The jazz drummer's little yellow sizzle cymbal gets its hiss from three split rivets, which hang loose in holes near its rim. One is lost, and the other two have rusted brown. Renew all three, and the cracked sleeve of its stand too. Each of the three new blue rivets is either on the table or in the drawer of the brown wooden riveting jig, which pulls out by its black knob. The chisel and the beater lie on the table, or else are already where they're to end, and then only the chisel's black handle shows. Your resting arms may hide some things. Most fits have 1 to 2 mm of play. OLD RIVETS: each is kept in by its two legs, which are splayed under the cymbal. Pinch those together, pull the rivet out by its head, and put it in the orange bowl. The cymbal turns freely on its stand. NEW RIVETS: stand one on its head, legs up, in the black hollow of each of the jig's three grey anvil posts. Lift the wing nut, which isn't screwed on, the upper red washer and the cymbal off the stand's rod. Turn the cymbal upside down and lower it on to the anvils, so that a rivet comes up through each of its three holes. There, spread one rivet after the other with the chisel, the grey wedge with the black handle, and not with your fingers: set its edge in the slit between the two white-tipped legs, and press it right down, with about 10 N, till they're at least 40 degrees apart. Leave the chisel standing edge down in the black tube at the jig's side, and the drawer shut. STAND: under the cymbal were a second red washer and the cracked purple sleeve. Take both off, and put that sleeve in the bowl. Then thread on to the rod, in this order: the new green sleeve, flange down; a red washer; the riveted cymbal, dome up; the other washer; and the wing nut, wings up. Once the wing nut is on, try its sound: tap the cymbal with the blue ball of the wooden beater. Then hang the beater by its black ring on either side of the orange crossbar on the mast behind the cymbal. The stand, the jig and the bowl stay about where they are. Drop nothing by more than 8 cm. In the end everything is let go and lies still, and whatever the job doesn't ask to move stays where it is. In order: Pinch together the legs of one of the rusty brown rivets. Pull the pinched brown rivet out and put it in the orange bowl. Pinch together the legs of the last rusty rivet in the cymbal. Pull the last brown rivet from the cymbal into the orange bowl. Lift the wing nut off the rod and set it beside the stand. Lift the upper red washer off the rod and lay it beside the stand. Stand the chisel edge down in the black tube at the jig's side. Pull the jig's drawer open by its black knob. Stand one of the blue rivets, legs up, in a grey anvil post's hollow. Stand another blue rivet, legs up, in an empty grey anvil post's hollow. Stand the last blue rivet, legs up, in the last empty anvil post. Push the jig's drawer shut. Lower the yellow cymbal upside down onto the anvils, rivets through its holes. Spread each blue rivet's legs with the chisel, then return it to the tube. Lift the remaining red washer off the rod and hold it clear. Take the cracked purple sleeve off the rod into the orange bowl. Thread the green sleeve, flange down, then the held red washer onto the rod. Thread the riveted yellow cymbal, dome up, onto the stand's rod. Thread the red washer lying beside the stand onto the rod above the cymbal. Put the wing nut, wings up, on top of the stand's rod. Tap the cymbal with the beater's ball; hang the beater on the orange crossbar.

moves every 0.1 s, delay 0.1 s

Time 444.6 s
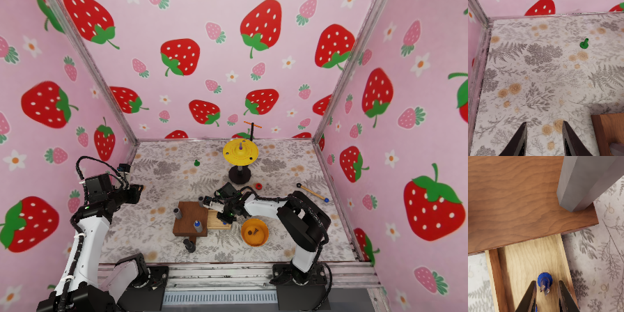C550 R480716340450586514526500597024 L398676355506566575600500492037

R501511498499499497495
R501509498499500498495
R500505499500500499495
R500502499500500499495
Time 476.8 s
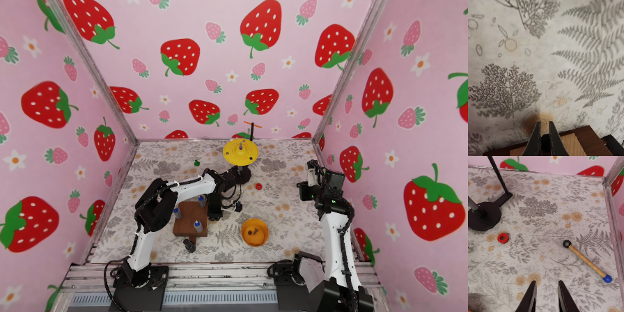C550 R571675356492566575599500511024 L479720337500597476498476403009

L498500497
L498500498
L498500498
L498500498
L498500498
L498500498
L498500498
L498500498
L498500498
L498500498
R490500503502501505500 L505487496500498501500
R481500505503503511500 L511474495501497500500
R472500508505505517500 L508466494504491498500
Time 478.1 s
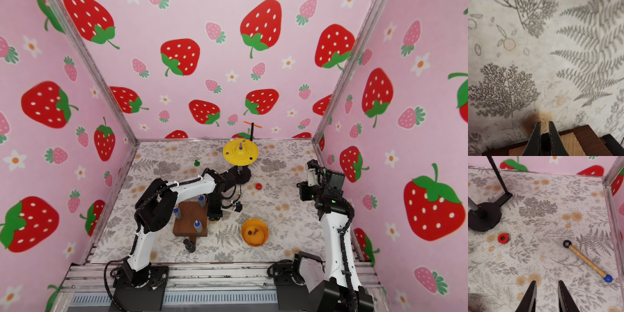C550 R570675357490565575599503510024 L478718336499597474499474403009

R467500509507506521500 L506462496509485494500
R467498511509508524500 L502464501514480490500
R468496513510510525500 L501469507517477488500
R468493515510510526500 L501475514519476487500
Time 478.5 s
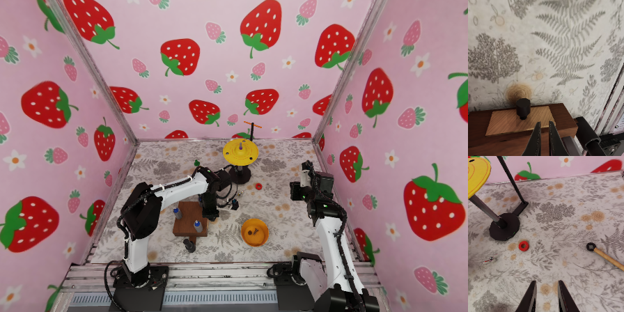C550 R558677358480559578597523507024 L473706330503598478513478403009

R468491516511511527500 L502478520520475487500
R469489517511511527500 L500478525521474486500
R470488517512512527500 L499477528522474485500
R470486517512512527500 L496476529523474485500
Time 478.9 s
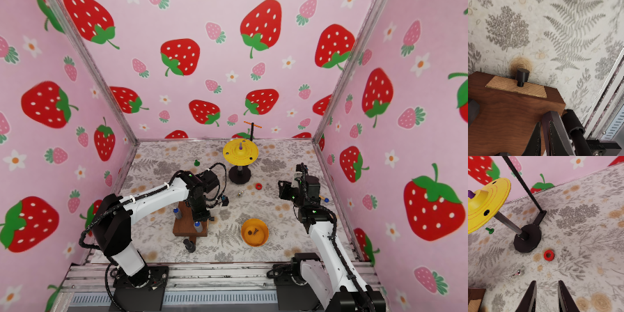C550 R547678361472549583589546503024 L465699329512599492534488407009

R471486518512513528500 L494475531523474485500
R471487518512513528500 L490475532522474486500
R472487518512513528500 L488475534522475486500
R473485517513513529505 L485475536523475486500
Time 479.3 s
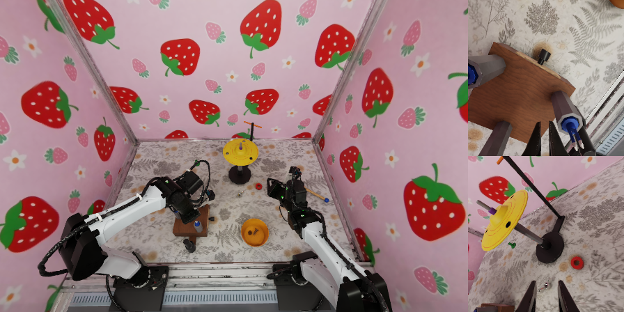C550 R535680364469537588576565500024 L456693330518598509555497416009

R474483517513513529505 L482474536524475486500
R475481515514513529500 L479474537524476486500
R475480514514513529500 L478473539524477486500
R485479511512511523500 L489477538520483488500
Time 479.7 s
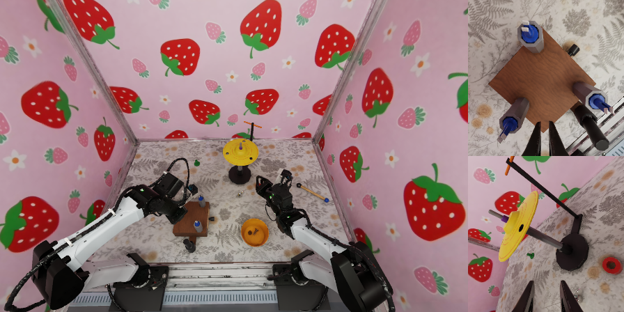C550 R524680368469524592559581499028 L444689332521594526573503432009

R486479510512511523500 L488477538520484489500
R485480509512511524500 L484476539521484489500
R484486507510508520500 L485477537520485490500
R484486507510508521500 L482474538521485490500
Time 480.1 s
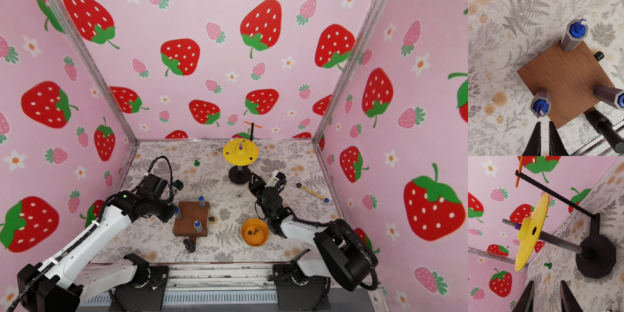C550 R518680371473514595546589500028 L435687335519591536583505444009

R484480508511509523500 L480473540522485490500
R483480508511508521500 L479475539521486491500
R481479508511508522500 L478473539522487491500
R482478508511508522500 L476471541523488491500
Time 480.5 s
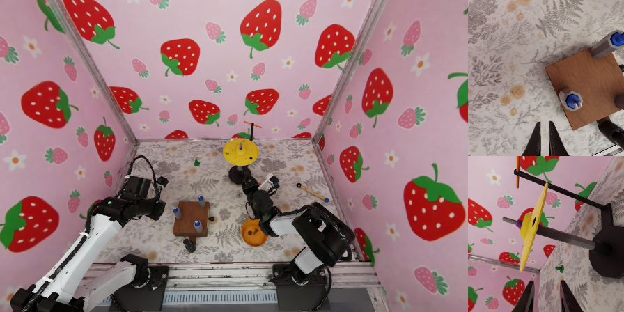C550 R512680373477506597532595502028 L425685338515587546592505460009

R482481507510507522500 L475472541523489492500
R484485505509507520500 L472471542524490494500
R488487504508506518500 L472471543524492495500
R489489503507506516500 L472471542524492496500
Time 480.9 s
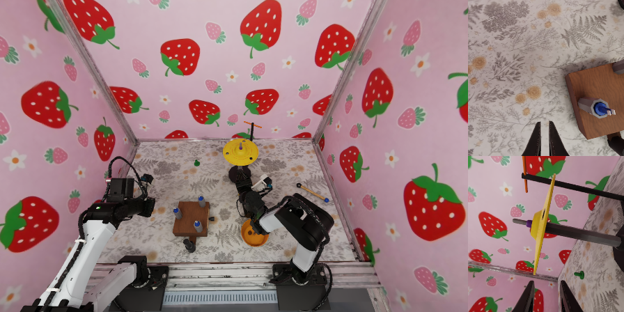C550 R505678375482495598516598508028 L414683341512583555597501477009

R492490502505505513500 L479471540522495497500
R495492500504503510500 L483471538521497499500
R498494499503502506500 L485471537521498500500
R499498499502501504500 L484473536520498501500
